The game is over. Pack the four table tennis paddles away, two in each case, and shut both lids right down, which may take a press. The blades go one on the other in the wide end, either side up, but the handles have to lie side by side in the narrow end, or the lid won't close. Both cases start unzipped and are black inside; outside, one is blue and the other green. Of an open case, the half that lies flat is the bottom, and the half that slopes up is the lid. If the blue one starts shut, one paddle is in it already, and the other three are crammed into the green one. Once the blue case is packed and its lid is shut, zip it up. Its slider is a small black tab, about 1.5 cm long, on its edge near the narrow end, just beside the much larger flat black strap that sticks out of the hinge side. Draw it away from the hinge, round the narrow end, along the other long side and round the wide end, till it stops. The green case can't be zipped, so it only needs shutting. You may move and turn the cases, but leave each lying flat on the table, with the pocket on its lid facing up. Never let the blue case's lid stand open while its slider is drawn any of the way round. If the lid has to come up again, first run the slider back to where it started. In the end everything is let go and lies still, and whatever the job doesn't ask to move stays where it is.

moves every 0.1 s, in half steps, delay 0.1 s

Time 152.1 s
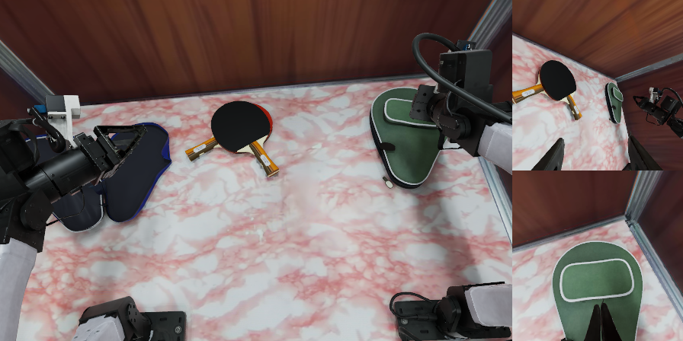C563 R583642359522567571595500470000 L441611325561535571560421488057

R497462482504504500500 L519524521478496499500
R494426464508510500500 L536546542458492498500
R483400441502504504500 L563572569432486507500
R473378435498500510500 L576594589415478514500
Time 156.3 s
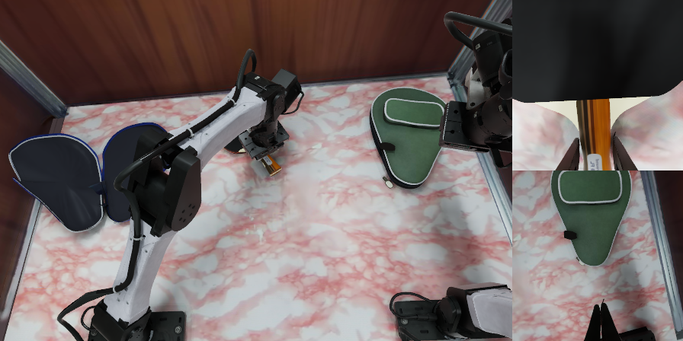C563 R578627324509594532597499476000 L491676348493600507586502551028

L490518496500498508473
L490516496500498508473
L490482496500498508490
L490446496500498508490
L484416505502498506490
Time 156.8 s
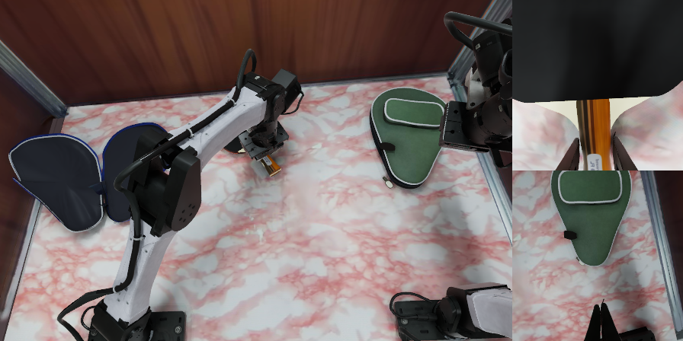C563 R578627324509594532597499476000 L489674346491600503586507551028

L485400523510498500490
L445430522508508500490
L403460518504516500490
L352470505500526500490
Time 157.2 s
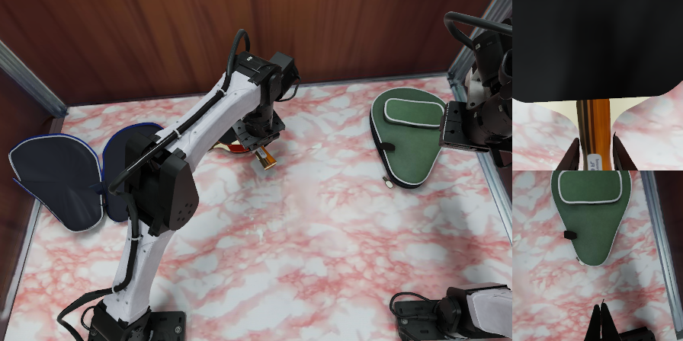C563 R578627324509594532597499476000 L483665347491600502587507549028

L330460500502534498490
L324454490504542496490
L327456482504548496490
L329466468504552496490
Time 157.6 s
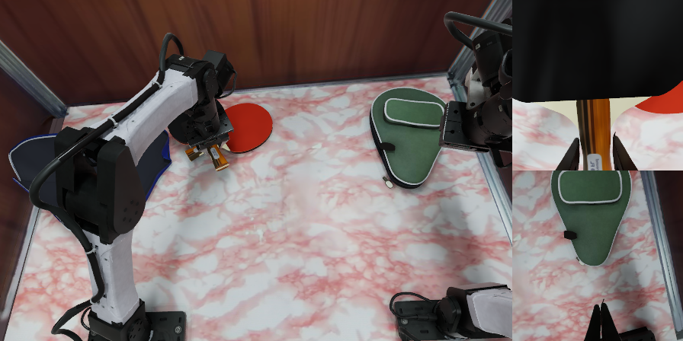C563 R578627324509594532597499476000 L453662346494600501592505539028

L330472460504554496490
L332474449504554496490
L334474445506556498490
L345474439508558498490
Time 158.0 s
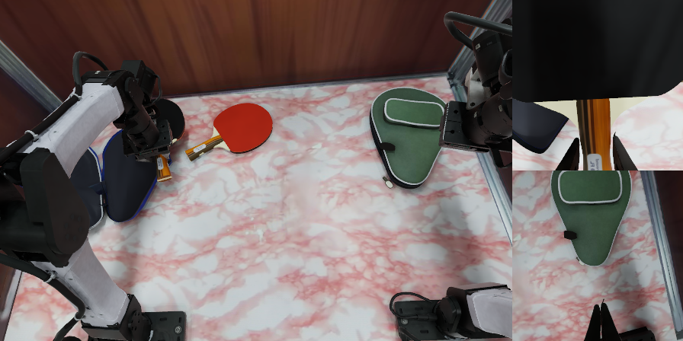C563 R578627324509594532597499476000 L422660338497600501598503521028

L353476435510558498490
L394502449510552498490
L431526465510544500490
L477542483506532500490
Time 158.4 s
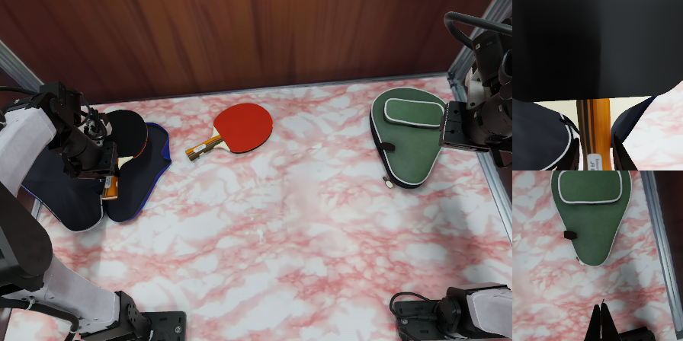C563 R578627324509594532597499476000 L399662329498600505600502503028

L500542490504522498490
L506522498504512498490
L504508498502506498490
hold
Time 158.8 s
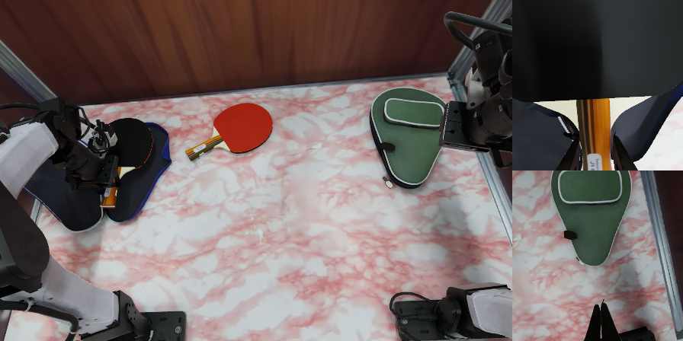C563 R578627324509594532597499476000 L399667327498600506600502494028

hold
hold
hold
hold
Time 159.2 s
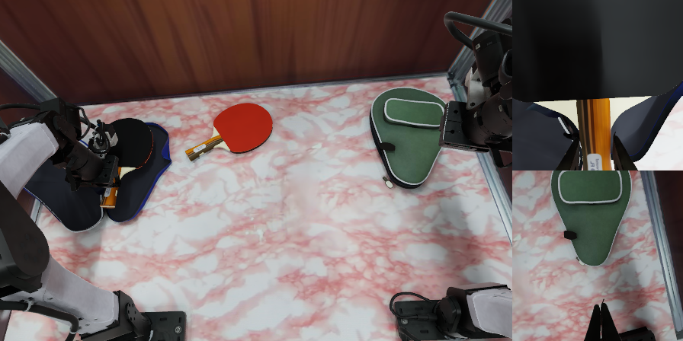C563 R578627324509594532597499476000 L400667327499600506600502493028

hold
hold
hold
hold
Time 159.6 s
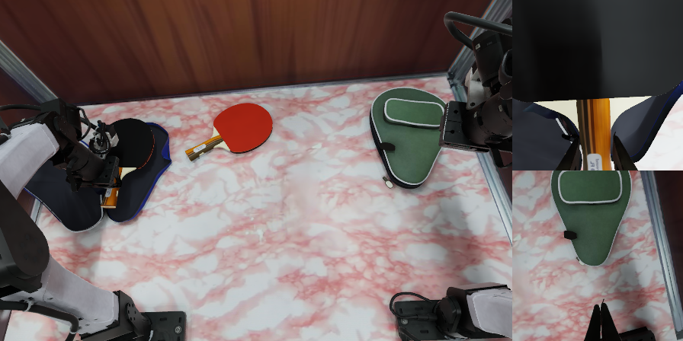C563 R578627324509594532597499476000 L400667327500600506600501493028

L500510502498506498490
L500524502494510498490
L500536500494510498490
L500544498494506498490
L500544494494504498490
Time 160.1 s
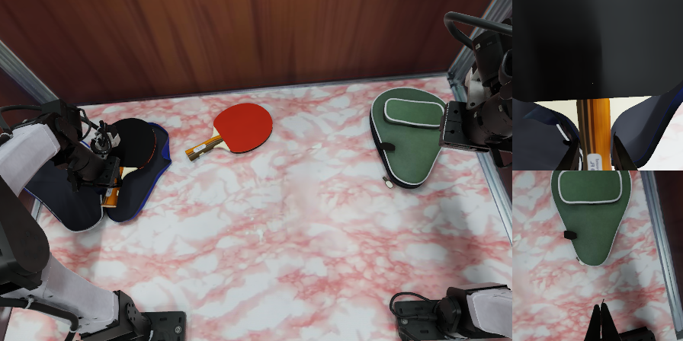C563 R578627324509594532597499476000 L399670328500600507599501489028

L502542494494502498490
L502532494494500498490
L502524494494500498490
L502518494494500498490
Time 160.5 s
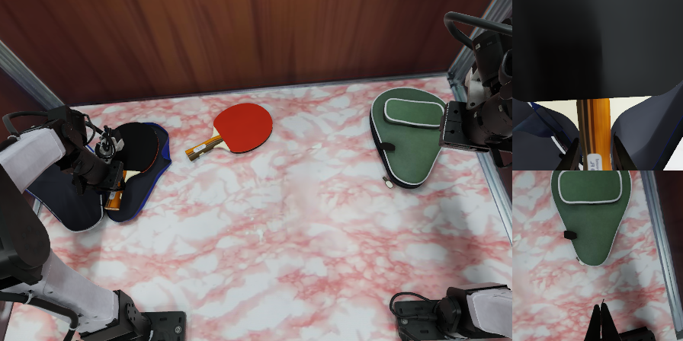C563 R578627324509594532597499476000 L399674328500600506599501488028

L502516496
L502516496494500498490
L502516496494500498490
L502514496
L502514496
L502514496
L502514496
L502514496
L502514496
L502510498
L500504500
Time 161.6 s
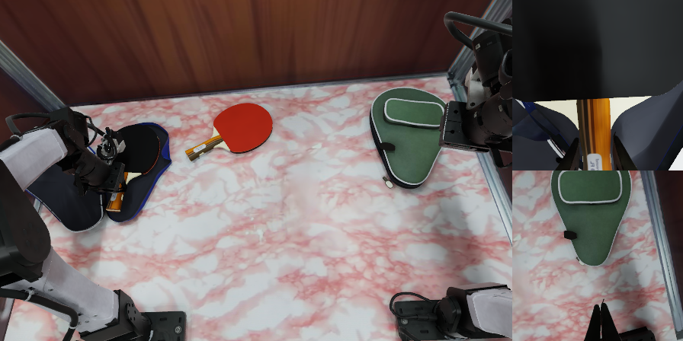C563 R578627324509594532597499476000 L400675327501600504599500488028

hold
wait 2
L500500500500500500514
L500500500500500500509
L500498500500500500507
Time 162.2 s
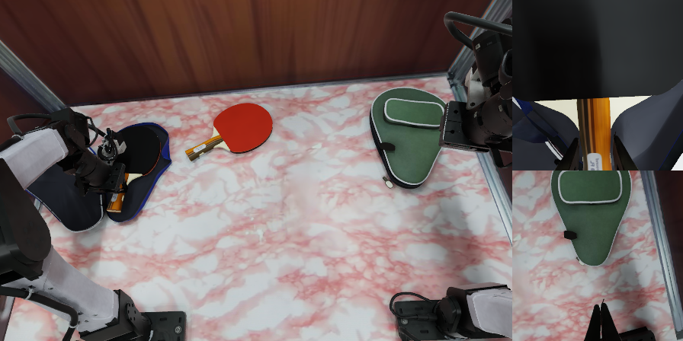C563 R578627324509594532597499476000 L400676327501600504599499488038

hold
hold
hold
L496448506504500504500
L495396512508500504500
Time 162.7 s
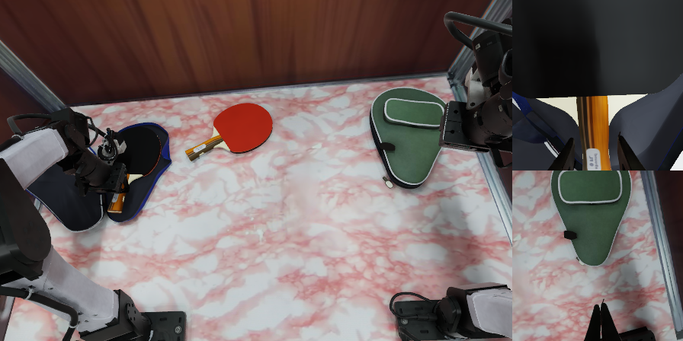C563 R578627324509594532597499476000 L400675326502600502599498488037

L528388545510520504500
L563400577512538507500
L612446593508562504509
L638484596502574502509
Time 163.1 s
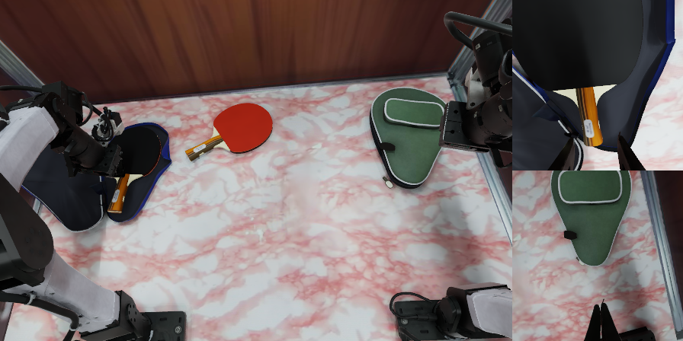C563 R578627324509594532597499476000 L409658336502600507596500473041

L648506591498578502511
L650506585500580502507
L657496579502580502500
L661490573504580500500
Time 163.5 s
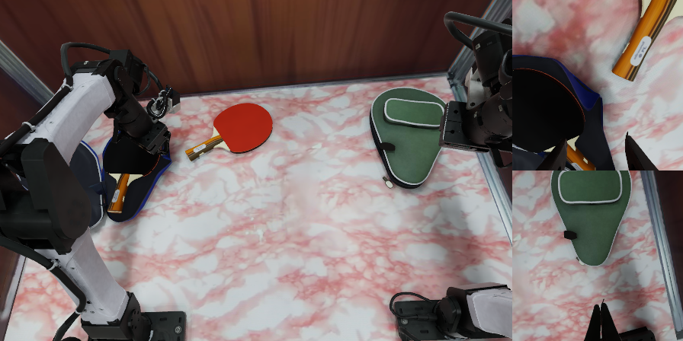C563 R578627324509594532597499476000 L434659351503600504576500435052

L626516554504562500500
L590542536504546500500
L543556514500526502500
L520556511500514500500
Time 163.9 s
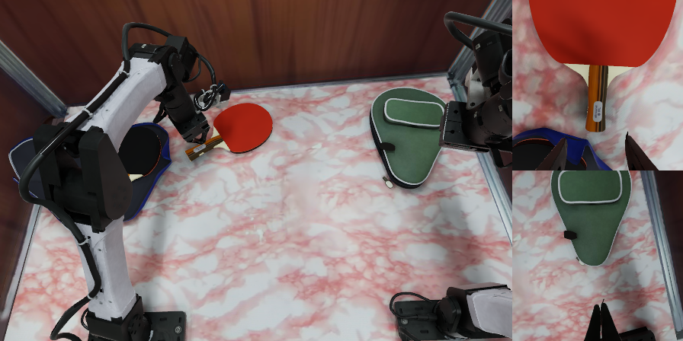C563 R578627324509594532597499476000 L451664358504600504555501416052

L508538500498506500500
L505530488494504502500
L505522488494502502500
L504520490
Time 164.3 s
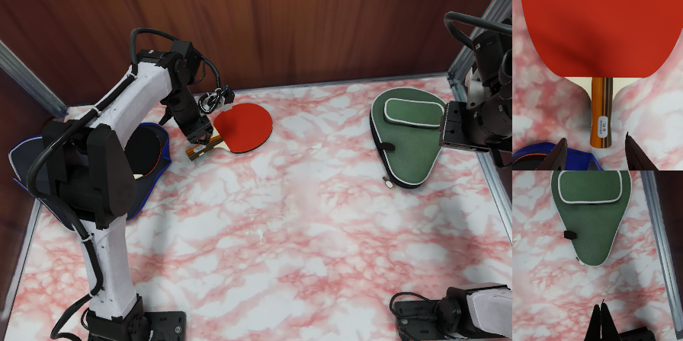C563 R578627324509594532597499476000 L451666359505600505553502415052

L504518492
L504518492
L504518492
L504518492
L504518492
L504516492
L504512494
L504506496
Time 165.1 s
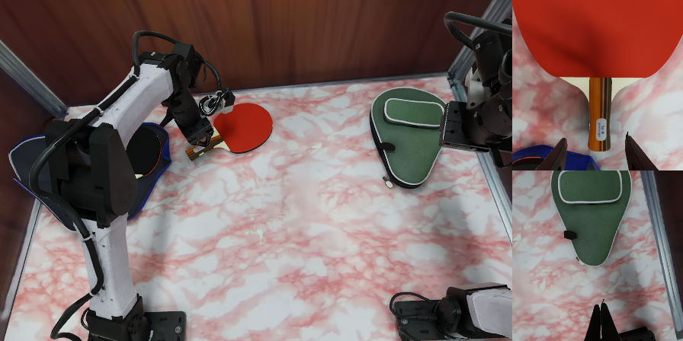C563 R578627324509594532597499476000 L451668358504600503553501415052

L506502498
L506502496
L506502498
L504502498
L504502498
L504502498
L504502498
L504502498
L504500498
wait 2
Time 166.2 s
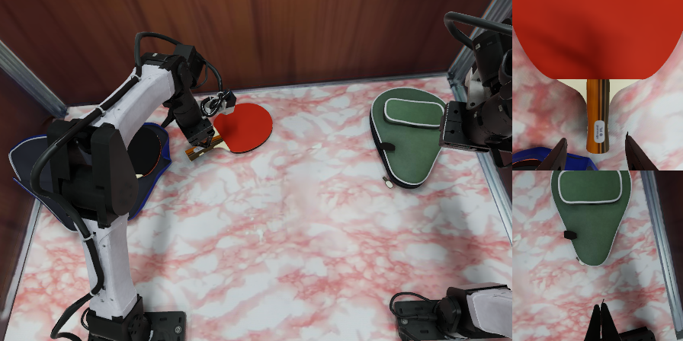C563 R578627324509594532597499476000 L452668358504600503553501415052

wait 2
L500522498
L500542498500502500500
L500550494
L500546494
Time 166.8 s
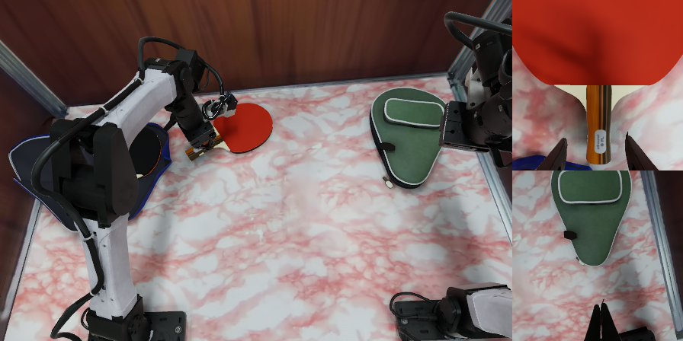C563 R578627324509594532597499476000 L452674358505600504552501415052

L500538496
L500534498
L500522498
L500510498
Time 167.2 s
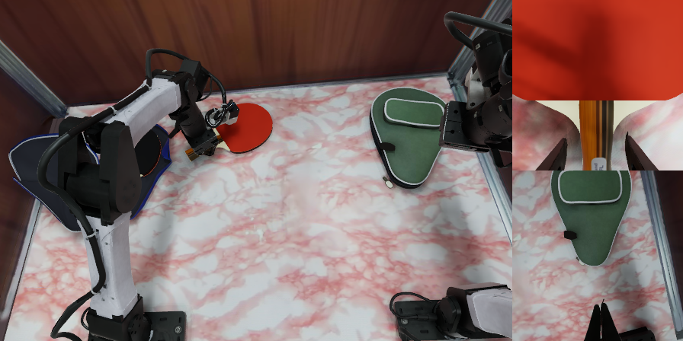C563 R578627324509594532597499476000 L452680358504600503552501415052

hold
L502498502
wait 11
L500498504
hold
L500498504500500498460
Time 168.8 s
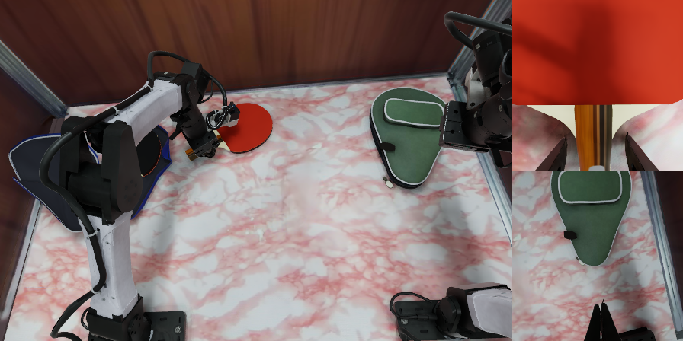C563 R578627324509594532597499476000 L452680358504600503552500414052

L502496504500500498460
L502496504500500498469
L502496506502500498472
L502494506502500498472
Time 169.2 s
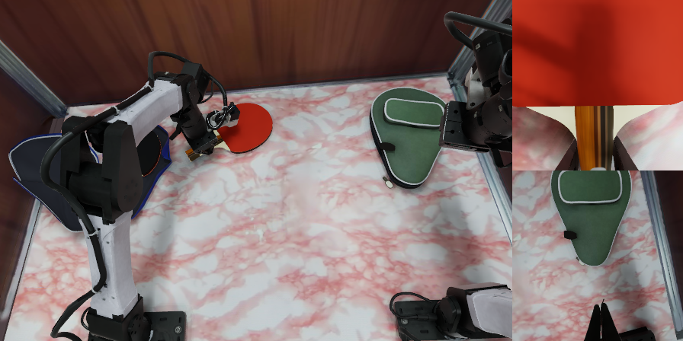C563 R578627324509594532597499476000 L452681358504600503552500414029

L502496504502500498472
L504446508506500496490
L503396514510500496490
L495368520512498497490
L489354530518496495490
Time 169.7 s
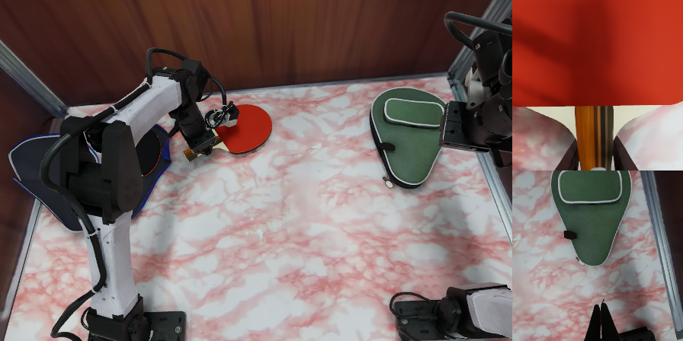C563 R578627324509594532597499476000 L452674356503600499552497414029

L452376510520472497490
L418400488520450501490
L378424453512424503490
L357446430506408500490
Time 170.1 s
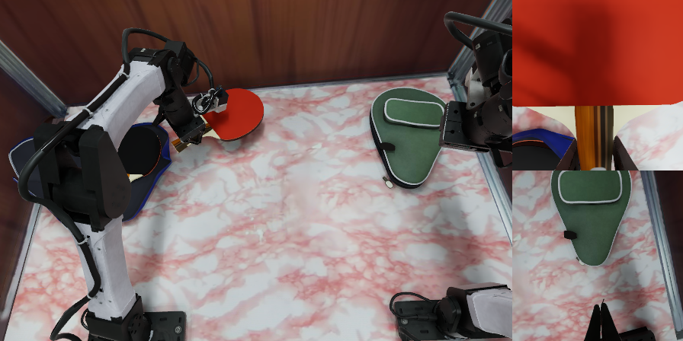C563 R578627324509594532597499476000 L443662354503600503565500424029

L354454413502398500490
L356454408504396500490
L364448406508394502490
L370444402510394504490
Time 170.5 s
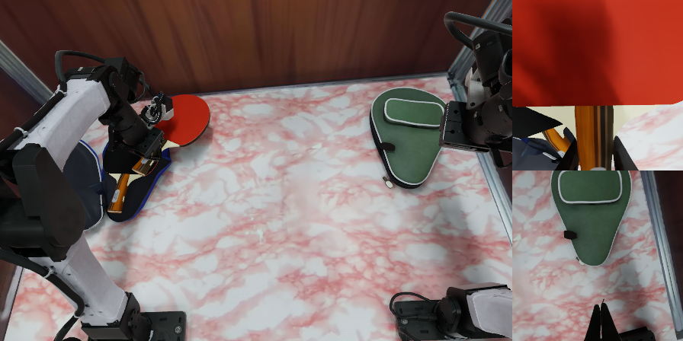C563 R578627324509594532597499476000 L420659338503600500594497466029

L403476428510418504490
L434510451510440504490
L465534472506466504490
L483538479502480504490
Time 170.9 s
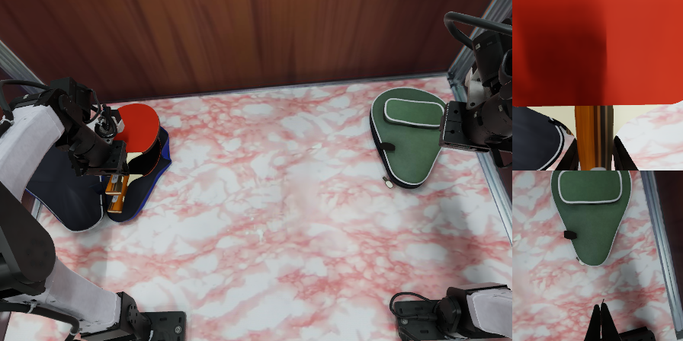C563 R578627324509594532597499476000 L409660328501600503600499499029

L486514489504488504490
L486498493504490504490
L486492493504492504490
L486492495504492504490
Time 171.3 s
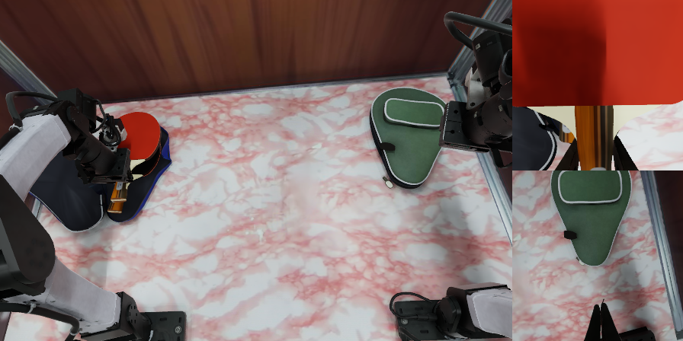C563 R578627324509594532597499476000 L409663328501600503600499501029

L486492495504492504490
L484492495504492504490
L486492495504492504490
L486492495504492504490
L486492495504492504490
L486492495504494504490
L486492495504494504490
L486490495504494504490
L488490495504494504490
L488490495504494504490
L488490495504496504490
L490490498504496504490
L488514493504502506490
L488536489502506510490
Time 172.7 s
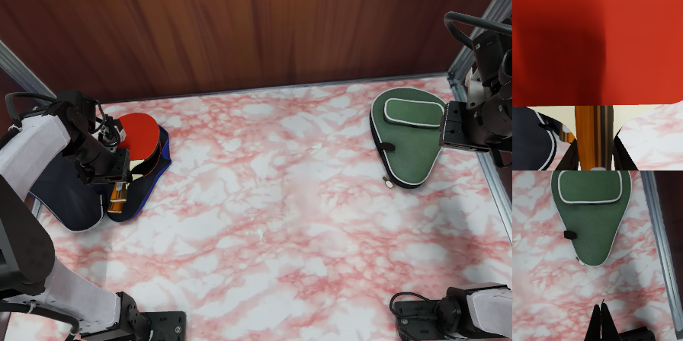C563 R578627324509594532597499476000 L408664328501600504600499503029

L491542484500506508490
L491538486498504508490
L490534492498502506490
L490534492
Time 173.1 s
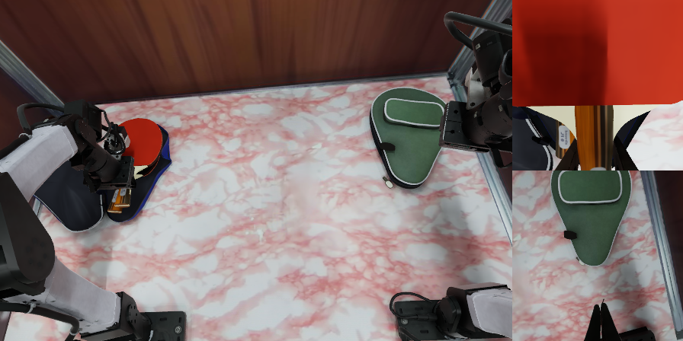C563 R578627324509594532597499476000 L408671327499600505600501501029

L492524490
L492512492
L492502498500498502490
L492498502502496500490
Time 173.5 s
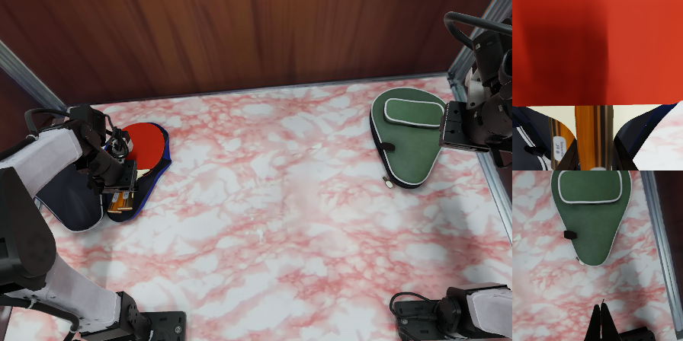C563 R578627324509594532597499476000 L408674326499600504600501501029

L492498502
L494498502
L492498502
L492498502
L494498502
L492498502
L492498502
L492498502
L492498502
L494498502
L494498502
L496498502
L496498502
L496498502
L496498502
L496498502
L496498502
L496498502
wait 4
L500498502500498500514
L500498502500498500509
L500498502500500500507
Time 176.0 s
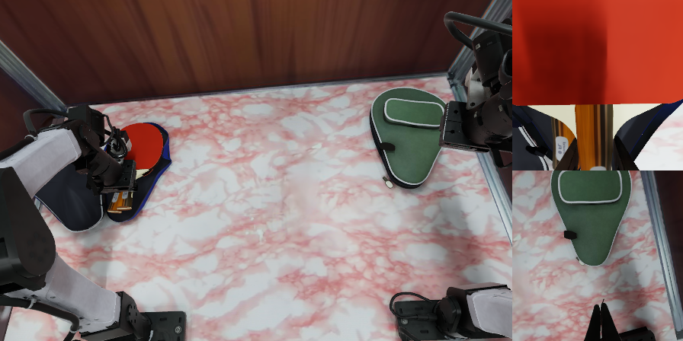C563 R578627324509594532597499476000 L407674327499600504600501503039

hold
hold
hold
L500456506506500500500
L498414508510500502500
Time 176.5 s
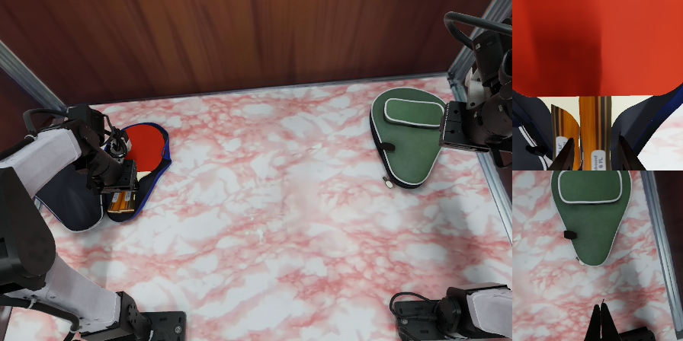C563 R578627324509594532597499476000 L407673327499600504600501503038

L493404472512502493495
L489412437517502485495
L481454393527504471488
L484496365536510460490
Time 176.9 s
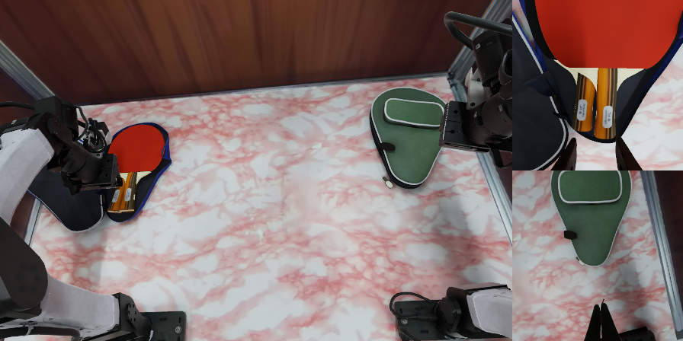C563 R578627324509594532597499476000 L402658319502599514600497508029

L476520357556516456481
L474520371578522457485
L462514408601528480484
L452504448620530505491
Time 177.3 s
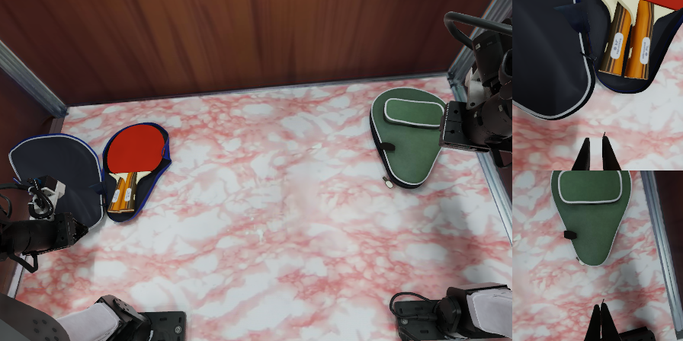C563 R578627324509594532597499476000 L389663292518589543596474514000

L433492487621526533500
L413486510614520551500
L430484539590514550500
L454486554570508539500
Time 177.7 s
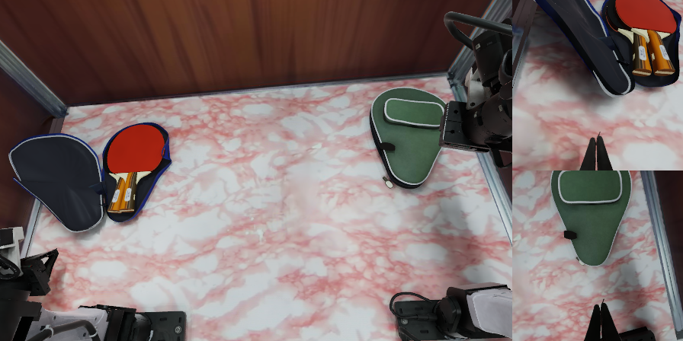C563 R578627324509594532597499476000 L371666288504559581600493500000

L493488560547506516500
L528498557530506491500
L540502540517504479500
L539502522511502474500
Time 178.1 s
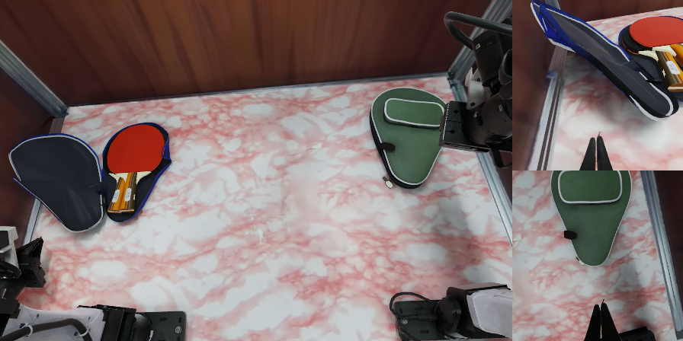C563 R578627323509594532597499476000 L366665295498545589600509497000

L534502511509502480500
L532502511509504486500
L532502511509506488500
L530502509509506488500
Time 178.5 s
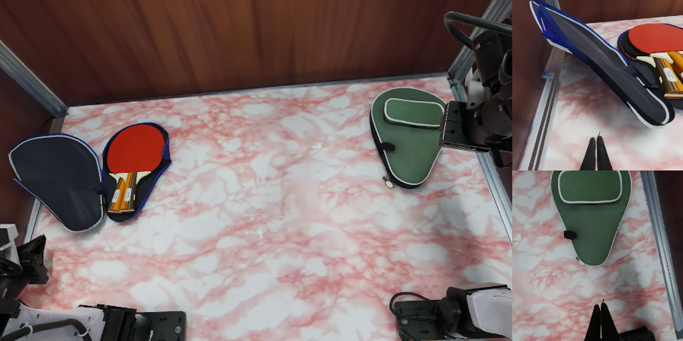C563 R578627323509594532597499476000 L366665295498545589600506499000

L530502509509506488500
L530502509508506490500
L528500509508506490500
L530502509506506490500
